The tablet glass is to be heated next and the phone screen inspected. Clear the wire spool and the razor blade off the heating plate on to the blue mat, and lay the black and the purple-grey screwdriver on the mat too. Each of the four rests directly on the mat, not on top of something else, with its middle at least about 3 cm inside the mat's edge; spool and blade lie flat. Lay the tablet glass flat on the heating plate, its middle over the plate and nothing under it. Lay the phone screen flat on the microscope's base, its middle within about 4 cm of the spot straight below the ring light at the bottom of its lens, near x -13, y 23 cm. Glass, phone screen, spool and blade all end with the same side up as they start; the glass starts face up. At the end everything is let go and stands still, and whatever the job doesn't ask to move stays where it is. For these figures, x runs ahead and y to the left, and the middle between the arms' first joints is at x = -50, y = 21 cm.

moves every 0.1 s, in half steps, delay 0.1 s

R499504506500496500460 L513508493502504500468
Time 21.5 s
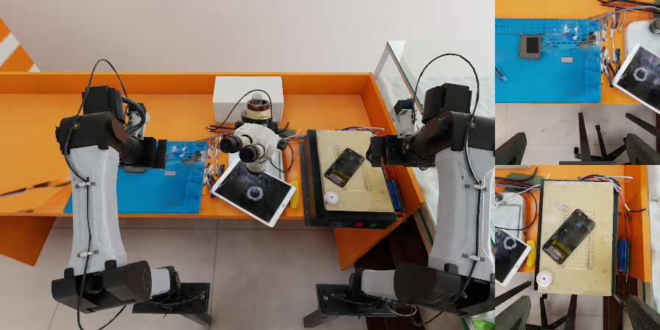C555 R585634349498588548600502500092 L435636350501589545600500497093

R497506512500492500460 L527516484502508500468
R494510521500486500463 L544528472504514500484
R490514527500482502482 L557532463508516499500
R488514529502480502491 L563536458508518497500
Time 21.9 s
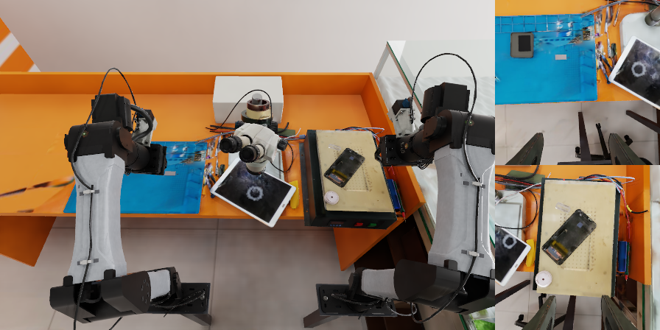C555 R585635351496588547600502504036 L442641347505589545599500490062

R488514529502476502500 L563538458508518497500
R487516531502476502500 L561542461508518497500
R485516533502474502500 L561544461508516497500
R486514525502478504500 L542532470506510497500
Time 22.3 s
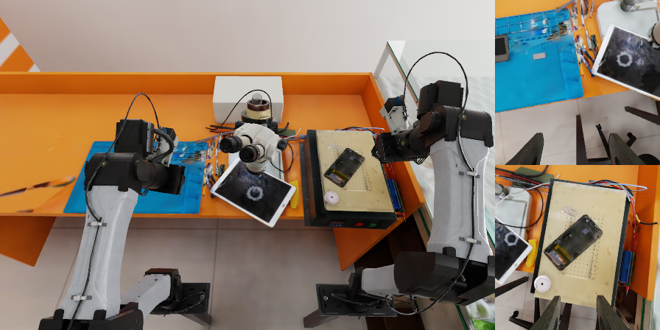C555 R584638356491588547599502514035 L453649340512587548597499476062

R488514525502478504500 L542532472504510498500
R486514529504476504500 L550536474506512497500
R485516535504474502500 L559546467506516497500
R488514527502478502500 L540532474504508498500
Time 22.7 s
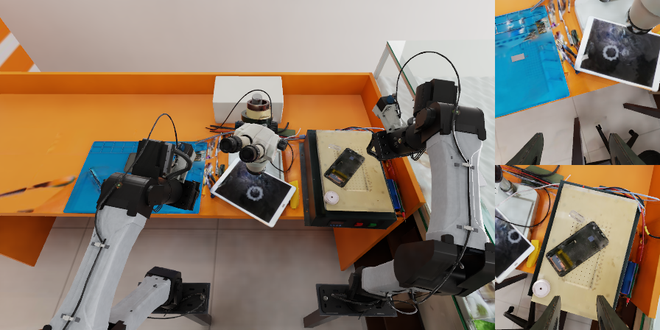C555 R583640360486587546597503525035 L462655335519585549594499465062

R486514527502478502500 L540532478504508498500
R487512531504476504500 L550532480506512497500
R485512535504474504500 L562542473506516497500
R486506529506478503500 L542532480504510498500
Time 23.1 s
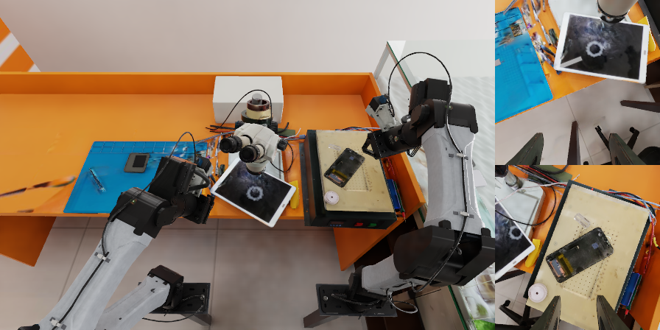C555 R581644364480588543594504534035 L472661330526584548589499455062

R487502531508476501500 L543528486504508498500
R487498533510476503500 L555526489506512497500
R485502539508474503500 L569532484506516497500
R489496535510478503500 L545526488502510498500
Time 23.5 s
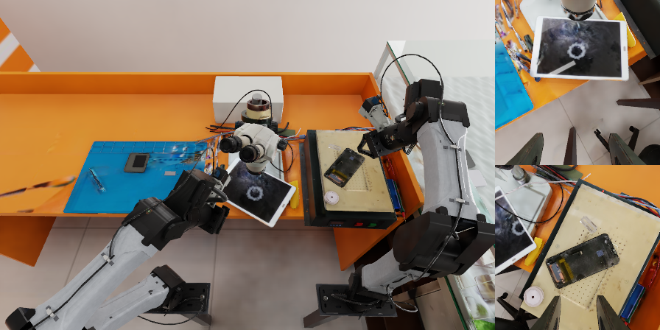C555 R580648367475588540590506544035 L482664327534581549583499445062

R489492535512478501500 L548524494500508500500
R487490537514476501500 L562520497502512500500
R486492543514472503500 L578522495504518500500
R487492537512478503500 L552520496502512502500
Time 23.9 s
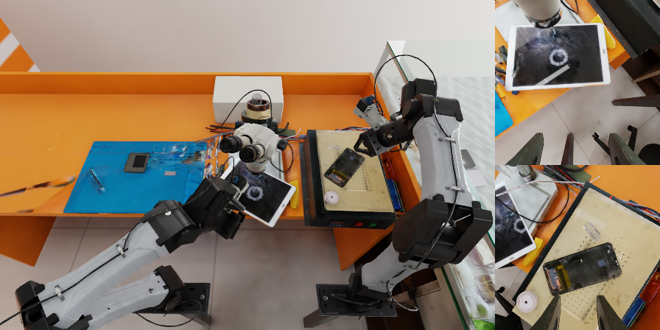C555 R579651371470588538585506552035 L494668326539580546577498437062

R485492537512476503500 L552512500502510502500
R485492539512476503500 L563504505502512502500
R484496544512472503500 L581500507504516500500
R485494533510478503500 L565486508506512497500
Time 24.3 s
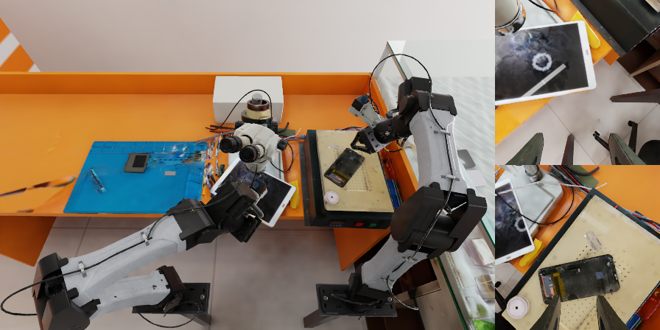C555 R579653376466587536579506561035 L503673326539582541572500431062

R483494532510476503500 L567470514507514493500
R481494534512474503500 L578464521507514493500
R477498538512472503500 L592464524507520493500
R479500530508476503500 L574472516505518494500
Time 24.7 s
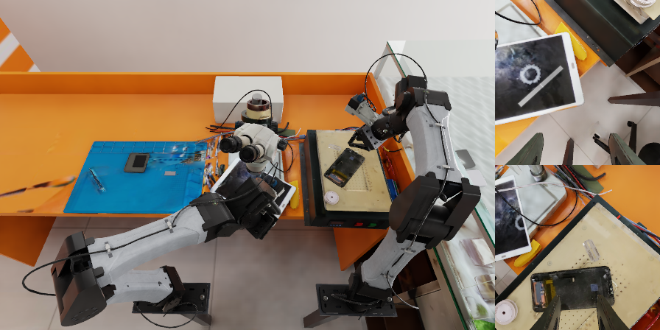C555 R578656380462586534573505568035 L514672329542581540568501427062

R479498530508476503500 L574470516503518494500
R477498530510474505500 L582466519503520494500
R477502534512470505500 L596464522503524492500
R476500528510476505500 L575470514503520492500
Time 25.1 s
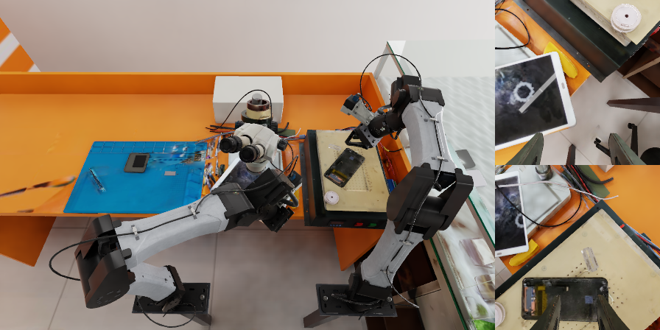C555 R577659384458585531566505575035 L525670333545581538563501422062

R476500528510474503500 L577472513503522492500
R476500528510474503500 L586472517503524494500
R477504532510472505500 L598472524503526492500
R478502526508476505500 L578476515501522494500
